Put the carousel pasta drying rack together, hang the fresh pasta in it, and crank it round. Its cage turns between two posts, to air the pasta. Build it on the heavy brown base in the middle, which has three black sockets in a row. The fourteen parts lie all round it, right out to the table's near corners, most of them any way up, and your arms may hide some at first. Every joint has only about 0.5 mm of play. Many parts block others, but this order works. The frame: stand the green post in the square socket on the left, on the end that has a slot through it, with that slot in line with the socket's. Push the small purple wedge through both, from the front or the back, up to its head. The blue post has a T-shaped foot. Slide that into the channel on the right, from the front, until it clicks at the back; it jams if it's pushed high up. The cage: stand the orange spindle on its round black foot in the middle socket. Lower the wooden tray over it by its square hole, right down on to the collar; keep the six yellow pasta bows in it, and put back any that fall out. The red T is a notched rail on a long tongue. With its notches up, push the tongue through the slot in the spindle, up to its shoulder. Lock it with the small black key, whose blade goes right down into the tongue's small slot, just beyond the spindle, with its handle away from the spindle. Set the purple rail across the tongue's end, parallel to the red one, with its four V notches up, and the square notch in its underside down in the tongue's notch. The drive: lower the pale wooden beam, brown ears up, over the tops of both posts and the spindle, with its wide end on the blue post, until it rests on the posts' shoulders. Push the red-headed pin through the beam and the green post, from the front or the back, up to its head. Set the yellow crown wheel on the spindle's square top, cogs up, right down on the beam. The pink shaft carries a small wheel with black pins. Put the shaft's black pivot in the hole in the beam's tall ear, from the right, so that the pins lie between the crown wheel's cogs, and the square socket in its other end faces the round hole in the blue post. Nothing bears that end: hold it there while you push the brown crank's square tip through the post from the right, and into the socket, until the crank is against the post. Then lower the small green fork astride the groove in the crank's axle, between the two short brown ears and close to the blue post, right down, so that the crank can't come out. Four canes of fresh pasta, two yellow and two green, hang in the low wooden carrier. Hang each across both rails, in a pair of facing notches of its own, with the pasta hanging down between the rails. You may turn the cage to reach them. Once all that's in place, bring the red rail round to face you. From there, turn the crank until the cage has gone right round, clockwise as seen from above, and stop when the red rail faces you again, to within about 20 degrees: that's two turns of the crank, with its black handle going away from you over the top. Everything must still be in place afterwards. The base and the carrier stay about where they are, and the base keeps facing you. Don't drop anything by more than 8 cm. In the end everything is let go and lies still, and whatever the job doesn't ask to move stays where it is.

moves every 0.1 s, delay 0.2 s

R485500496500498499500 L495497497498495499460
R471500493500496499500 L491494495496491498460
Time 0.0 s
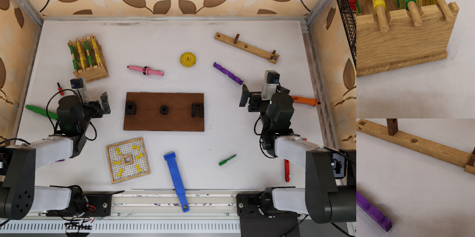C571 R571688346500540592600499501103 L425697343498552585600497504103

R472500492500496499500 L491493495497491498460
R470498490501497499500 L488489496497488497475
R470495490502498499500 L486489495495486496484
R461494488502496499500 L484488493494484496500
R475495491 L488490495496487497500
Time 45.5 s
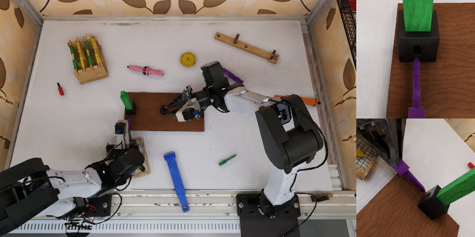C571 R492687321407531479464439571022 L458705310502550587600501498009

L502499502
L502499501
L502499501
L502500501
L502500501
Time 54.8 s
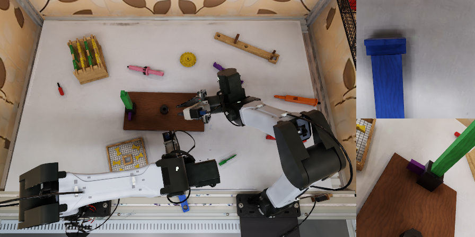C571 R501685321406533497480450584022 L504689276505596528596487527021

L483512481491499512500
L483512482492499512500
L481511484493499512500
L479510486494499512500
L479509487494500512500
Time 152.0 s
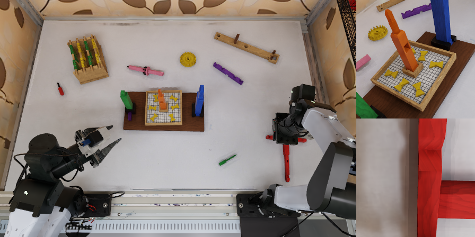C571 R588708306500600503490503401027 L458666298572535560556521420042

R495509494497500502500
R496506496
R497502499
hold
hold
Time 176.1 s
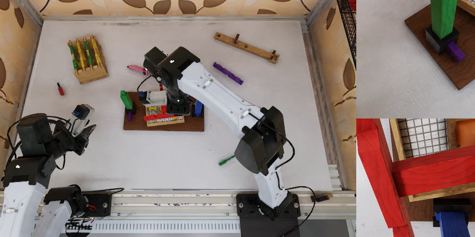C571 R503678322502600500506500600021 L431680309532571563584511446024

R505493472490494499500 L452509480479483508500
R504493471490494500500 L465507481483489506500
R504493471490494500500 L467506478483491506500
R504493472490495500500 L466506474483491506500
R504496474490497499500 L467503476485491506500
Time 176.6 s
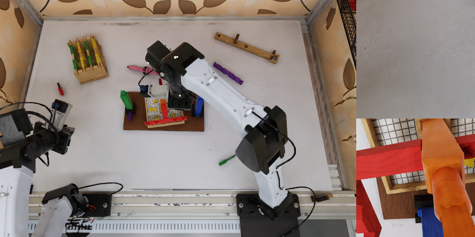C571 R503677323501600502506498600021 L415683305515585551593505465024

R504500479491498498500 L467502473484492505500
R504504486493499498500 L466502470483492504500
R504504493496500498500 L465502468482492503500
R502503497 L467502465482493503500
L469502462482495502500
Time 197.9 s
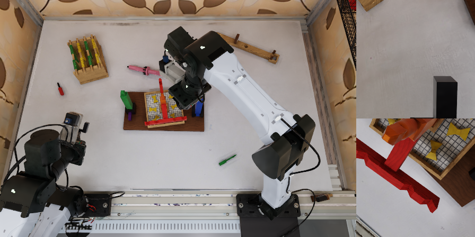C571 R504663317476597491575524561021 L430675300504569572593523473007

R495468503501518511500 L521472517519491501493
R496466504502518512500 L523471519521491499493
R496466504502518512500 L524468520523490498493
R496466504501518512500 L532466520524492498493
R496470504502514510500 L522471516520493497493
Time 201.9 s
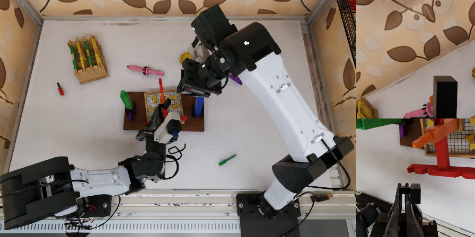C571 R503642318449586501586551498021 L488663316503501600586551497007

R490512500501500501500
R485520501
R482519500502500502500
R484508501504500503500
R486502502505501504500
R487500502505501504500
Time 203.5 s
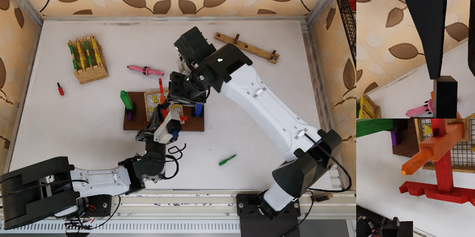C571 R496657318449586501586551498021 L487664316501502600585553498007

R493501497 L503496500
R493501497 L502496500
R493501497 L502496500
R493501497 L502496500
R494501497 L503496500
R494501497 L503496500
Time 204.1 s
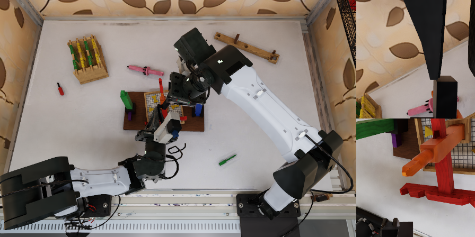C571 R496657319449586502586551498021 L487664316501502600585553499007

R498500499
R502499503 L497503500499497503493
R503499503 L496505500499497504493
R503499502 L496505500499497504493
R502499502 L496506500499497504493
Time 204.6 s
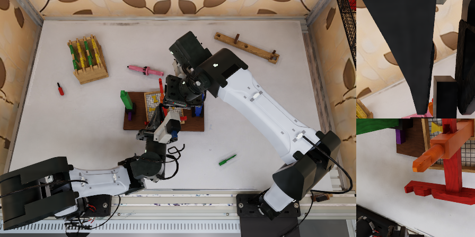C571 R493658317449586501586551499021 L489662316505499600588548496007

R502499502 L497506500499498504493
R502499501 L498505500499498504493
L499505500499499503493
L500504500
L500503500
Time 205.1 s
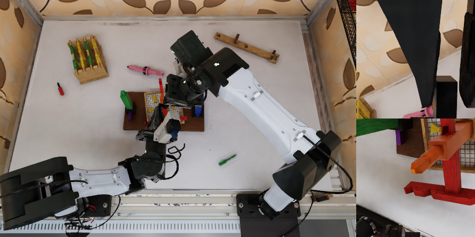C571 R494658317448586501586552499021 L488662316503500600587550498007

L501502500
hold
hold
hold
hold
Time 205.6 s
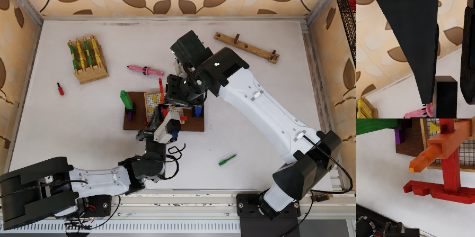C571 R494658317449586501586551499021 L487663316502501600586550498007

hold
hold
hold
hold
R500500500500500500479
R500501500500500500479
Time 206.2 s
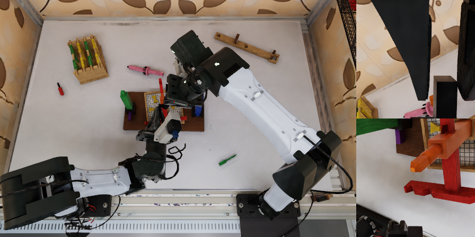C571 R494658317449586501586551499021 L488663316502501600586551498007

R499500500500499500490
R499500500500499500490
R499500500500499500490
hold
hold
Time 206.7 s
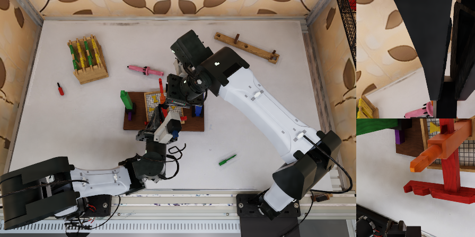C571 R494658317449586501586551499010 L487663316502501600586551498007

hold
hold
L500500500500500500514
L500500500500500500513
L500500500500501500510
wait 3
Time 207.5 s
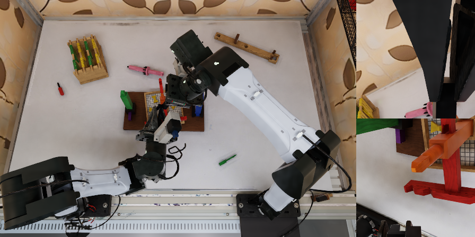C571 R494658317449586500586551499010 L487663316502501600586551498019

hold
hold
L498500489
L498500478500499500500
L496500466
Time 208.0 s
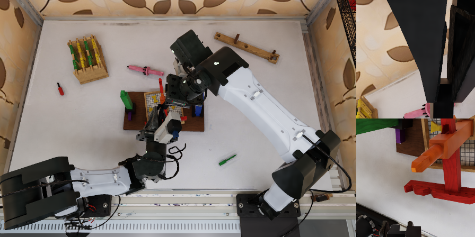C571 R494658317449586500586551499010 L488663316503501600586551497019

L493498461
R494498504504496501490 L487495469499496498500
R488495507508492502490 L484493479498496498500
R482493511513486503490 L482492492496496498500
R478492514517482503490 L482496500495497500500
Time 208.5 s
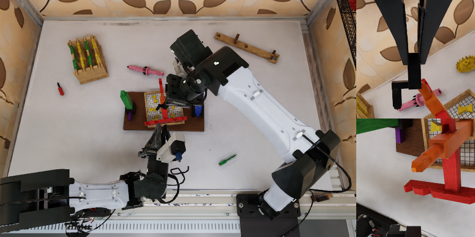C571 R493657318448586501586552502010 L490663302508501600586551492019

R478492514519480503490 L484498504493500502500
R479491514520478502490 L486497505492502502500
R482491514521478501490 L485493507488505502500
R484491515522477500490 L483491508486507502500
R489493514522477499490 L480489510482509502500
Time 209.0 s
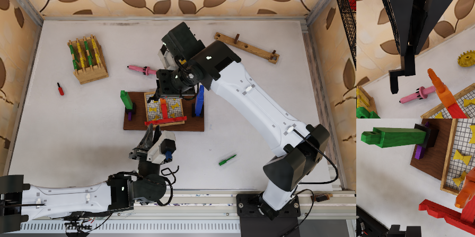C571 R486654323444583505580552531010 L485659302510509599586549487019

R492494515521477497490 L478491509480511503500
R495495514521477496490 L477492509478514504500
R497496514520477495490 L477493507476516505500
R502499511519477494490 L479493505475517505500
R503501510518477493490 L481493502475518505500
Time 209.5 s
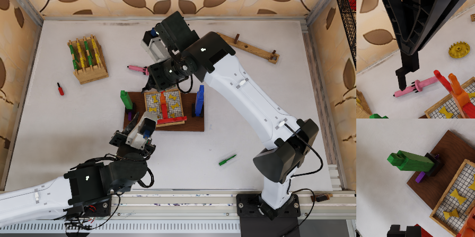C571 R482650329442581510567540563010 L475650308521529593585541468019

R506504509517477491490 L485496499477518505500
R507506510516477490490 L487497497478518505500
R509509509515476489490 L491498494481517504500
R511512508514476489490 L494497493484516503500
R512515506513476488490 L498500493488513502500
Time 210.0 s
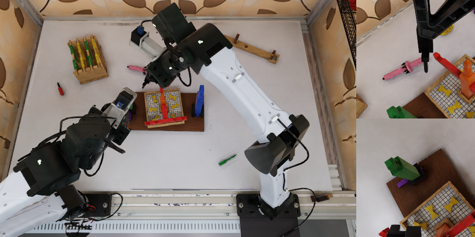C571 R481649333444582512547520586010 L466644312533552579579530447019

R513517505513475487490 L499501493491511502500
R512520504512475487490 L500500494495508501500
R513523503511475487490 L501497496498505500500
R513526502509475486490 L501495498
R513527502508474486490 L500493500
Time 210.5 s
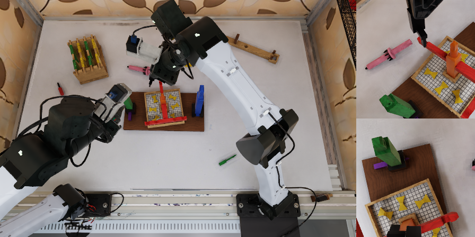C571 R484653336451587510520500598010 L465645311540562568572524436019

R510528500506476487490 L499493501
R510528497504479488490 L499492502
R508523496503484490490 L499493502
R506520497502489493490 L499495502
R506520497500493494490 L499498501
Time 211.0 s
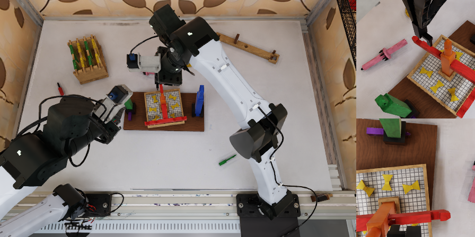C571 R487661337460591506493490599010 L466644310541561568572524435019

R506520498499496495490
R504515499500497497490
R503512500
R503510500
R502504500
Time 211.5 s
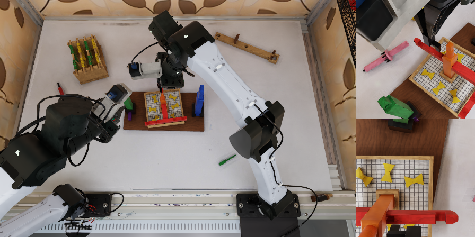C571 R488668336464593503486491599010 L466644310541561568572525435019

R502500499
R502497498
R503497497
R504496497
R504496497
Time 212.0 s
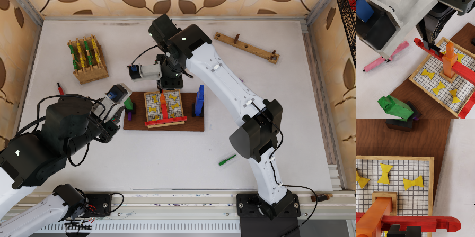C571 R487670337464593503485491598010 L466644310541561568572525435019

R504495497
R503494497
R502493498
R500495499
R500499500
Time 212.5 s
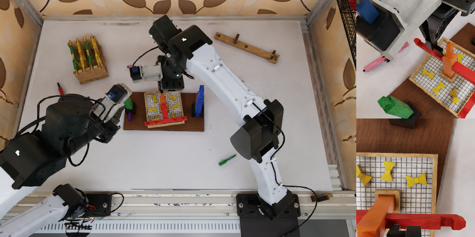C571 R488670336465594503485491598010 L466644310541561568572525435019

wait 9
R500503498
R500503497
R500505496
R500503496
R500499498
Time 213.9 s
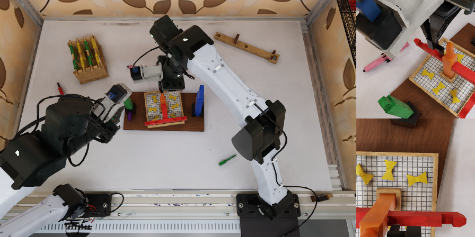C571 R489671336466594502485492599010 L465644310541561568572525435019

R499494499501501502490
R499492499
R499492498
R499493498
R499493498
R499493498
R498495498
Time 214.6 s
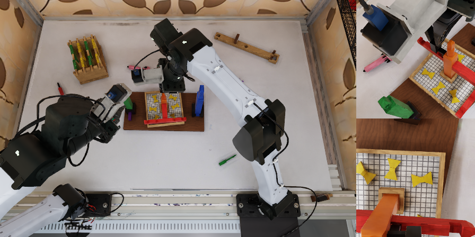C571 R489672335466594502485492599010 L466644310541561568572525435019

R498499498
R498502498
R499503498
R498502498
R498502498
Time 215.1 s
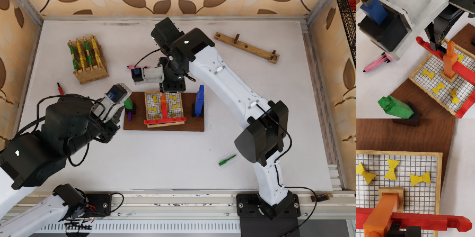C571 R489671335465594503486491599010 L466644310541561568572525435019

R498501498
R499502499
R500502499
R500503500
R500503500
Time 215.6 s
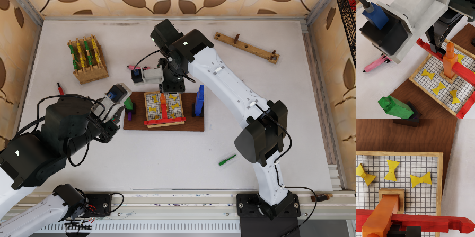C571 R489672335465594503486491599010 L466644310541561568572525435019

R501503500
R501503500
hold
hold
hold
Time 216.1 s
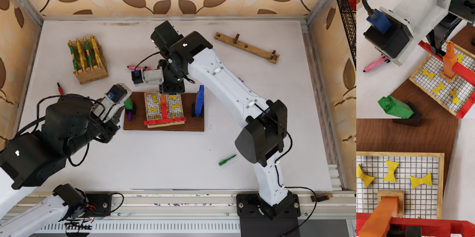C571 R489674335465594503486491599010 L466644310541561568572525435019

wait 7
R501501499500501500490
R501502499500503500490
R501504499500503500490
R501507500500504499490
R502509501499503499490
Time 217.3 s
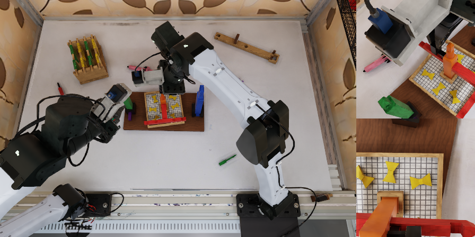C571 R489674335464593504487490599010 L466644310541561568572525435019

R503512501499503498490
R503511501499503498490
R504510501499503497490
R504506501499502497490
R504504500499502497490
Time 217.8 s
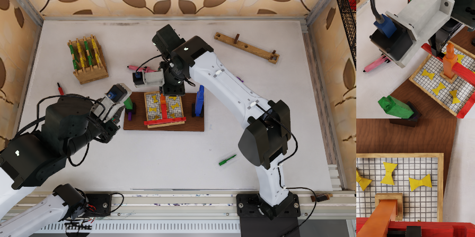C571 R489676335463593505488490599010 L466644310541561568572525435019

R504504500499502497490
R504504501499502497490
R504504501499502498490
R503504501
R502503501
R502503500
R502503501
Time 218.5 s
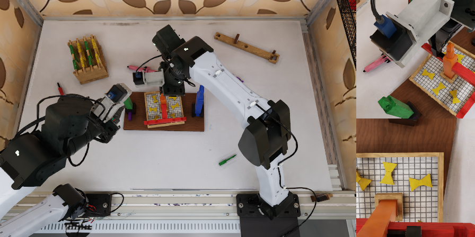C571 R489676335464593505489490599010 L466644310541561568572525435019

R501503501
R501503500
R501503500
R501503500
R501503500
R500503500
R500503500
R500502500
R501502500
R501502500
R500502500500500499514
R500502500500500499512
R500502500500500499510
hold
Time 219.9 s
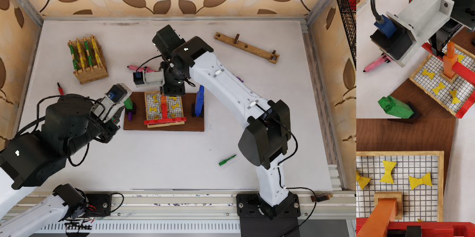C571 R490677336465594506490490599021 L466644310541561568572525435019

R498501499
R498501499
R498501499
R498501499
R502490499
R506479499499500502500
R511465498
R514456497
